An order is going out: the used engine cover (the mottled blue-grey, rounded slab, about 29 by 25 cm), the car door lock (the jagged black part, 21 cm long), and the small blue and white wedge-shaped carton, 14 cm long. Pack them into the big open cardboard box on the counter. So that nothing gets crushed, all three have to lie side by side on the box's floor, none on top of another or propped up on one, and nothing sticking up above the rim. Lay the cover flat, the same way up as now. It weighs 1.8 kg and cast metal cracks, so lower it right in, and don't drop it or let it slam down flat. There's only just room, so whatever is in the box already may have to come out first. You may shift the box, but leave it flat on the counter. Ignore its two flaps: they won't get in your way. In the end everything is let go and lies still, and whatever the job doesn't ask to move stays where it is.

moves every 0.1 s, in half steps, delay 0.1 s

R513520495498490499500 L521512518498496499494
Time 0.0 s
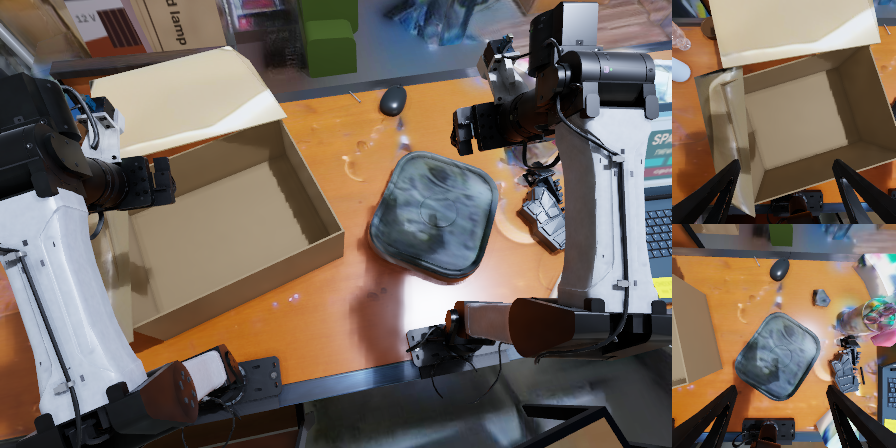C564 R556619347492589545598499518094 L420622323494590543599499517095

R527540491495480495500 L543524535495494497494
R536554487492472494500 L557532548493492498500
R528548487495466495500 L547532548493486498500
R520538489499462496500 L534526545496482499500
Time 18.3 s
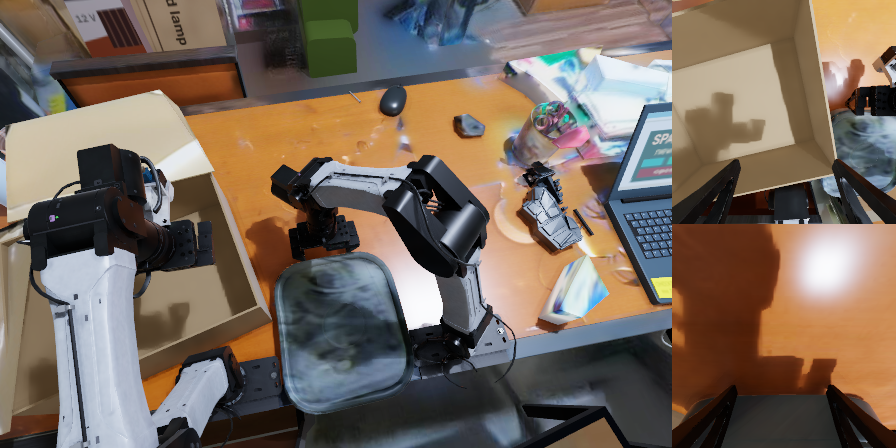C564 R491692318504598481598499518094 L432640303497598522598499518095

R532472422486504493500
R525460459490504494500
R519452483495504497500
R519456487495504495500
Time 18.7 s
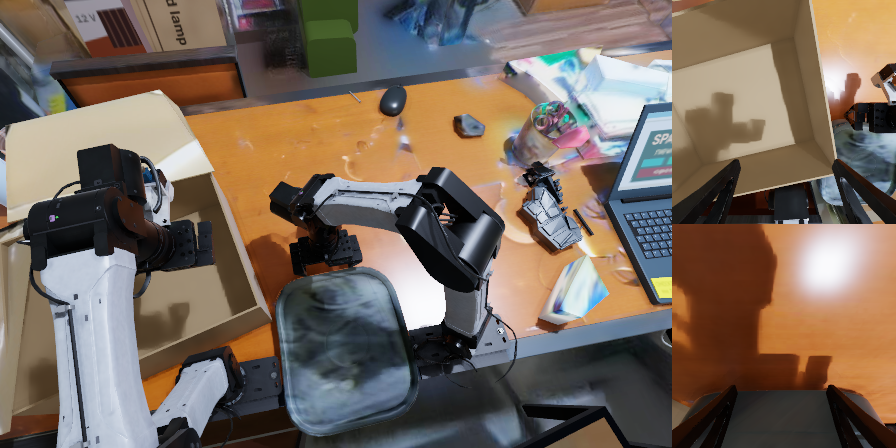C564 R492690313504598481598500518094 L432640303497598522598499518095

R515454494498504499500
R513456501500502500500
R512458505502502500500
R512458507504502499500
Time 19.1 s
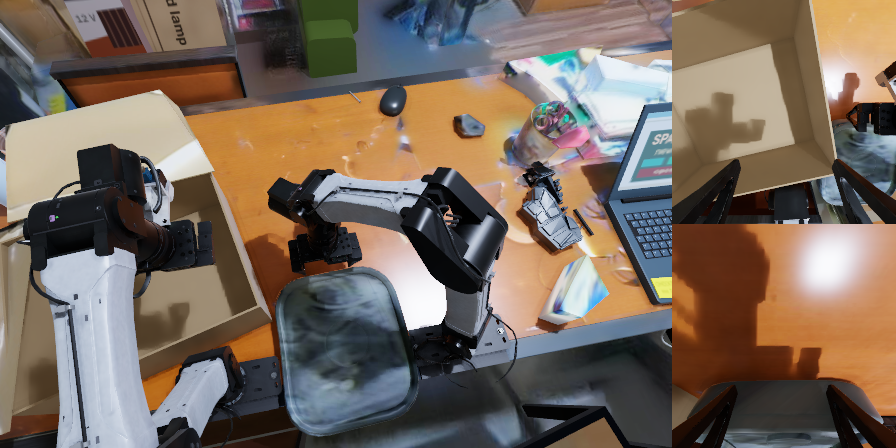C564 R491687314503598481599501517094 L432640303497598522598499518095

R512460507504502499500
R514462507504502499500
R514462509504502499500
R516462508506502499500
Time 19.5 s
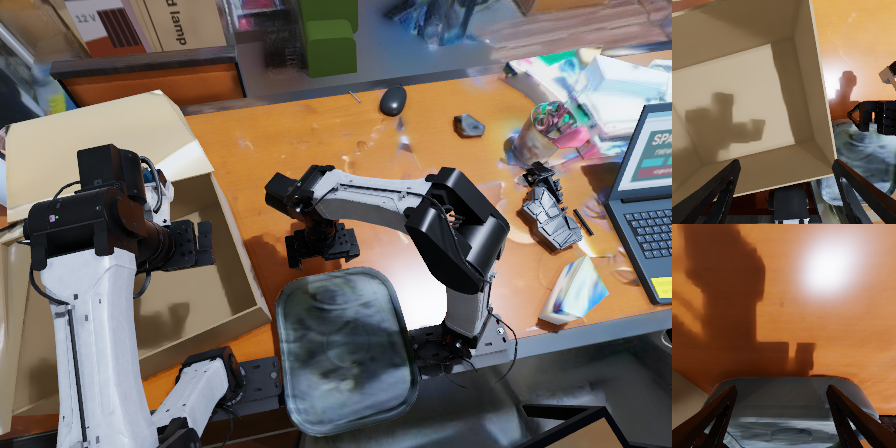C564 R489685315502599483599501517094 L432640303497598522598499518095

R518466506
R521470503
R521474501
R520474499
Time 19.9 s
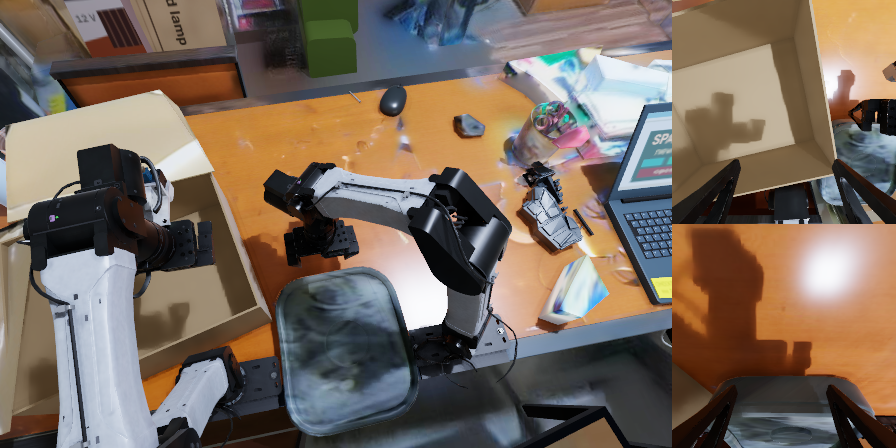C564 R489684316501599485598501517094 L432640303497598522598499518095

R518474500
R518474500
R516478500
R512486499
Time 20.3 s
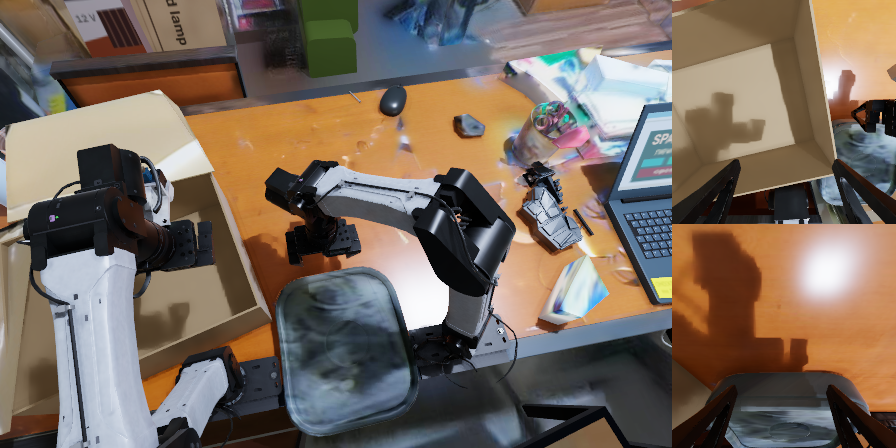C564 R491681316501599486599501516094 L432640303497598522598499518095

R508496498
R503502497
hold
hold
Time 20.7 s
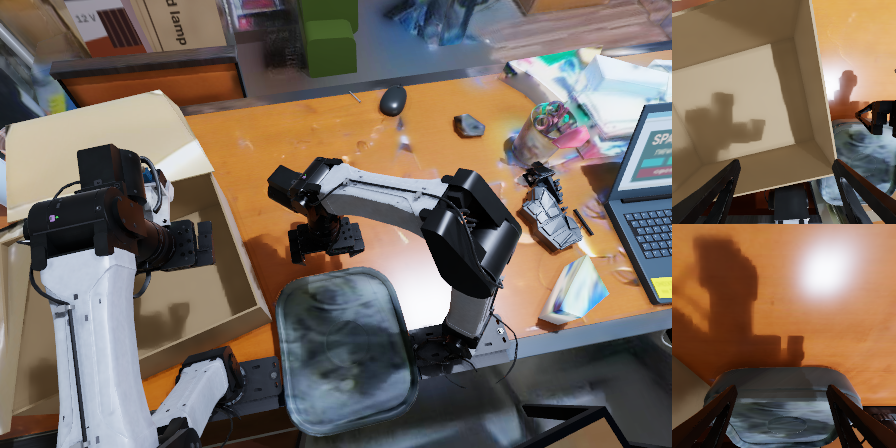C564 R492680316502599485599500516094 L432640303497598522598499518095

hold
R510488514500508498500 L517506494498504500500
R522472530500518498500 L534510488498510500500
R540458544501528496500 L551518479496512501500
R551450549502532493500 L556528470492512502500
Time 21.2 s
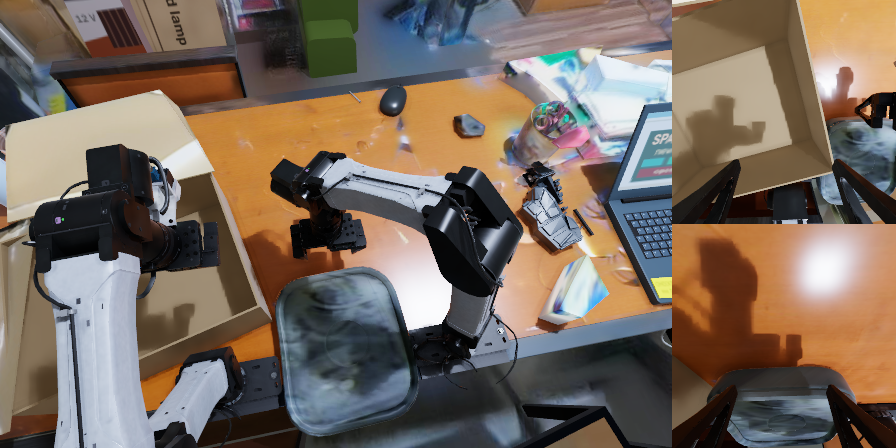C564 R494678320501599485600500509094 L437639303499597524599498511095

R556452542502532491500 L558534467488508501500
R554456536502532491500 L554534466488506503500
R549468525500530490500 L546532468488502503500
R546476520500528490500 L541532467489500505500
